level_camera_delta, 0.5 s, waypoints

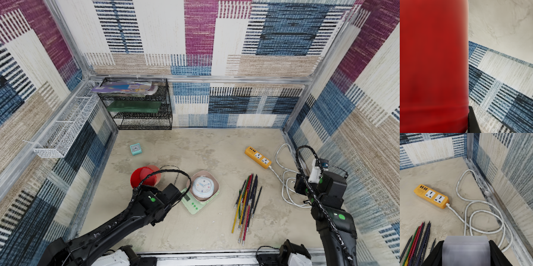R 444 636 339, 27 54 80, 95 0 -32, 49. L -246 696 307, -67 40 62, -40 50 -76, 7. Camera 872, 2 74 67, 100 -2 0

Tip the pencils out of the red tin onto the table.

R500500500500500500458 L494497496500499505493
